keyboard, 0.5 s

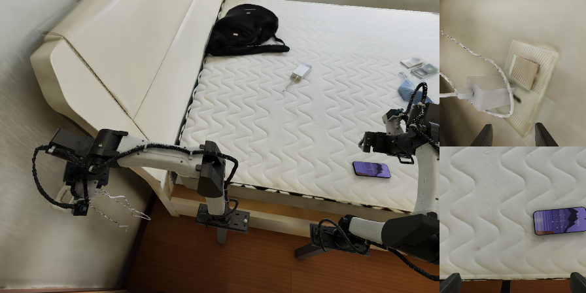R 547 628 408, 9 88 47, 98 0 -19, 93. L -409 582 252, -65 76 -5, -74 -65 -15, 36. Camera 873, 0 84 55, 100 0 0

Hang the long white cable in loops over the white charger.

L> d70 r24 s10 j1 z58
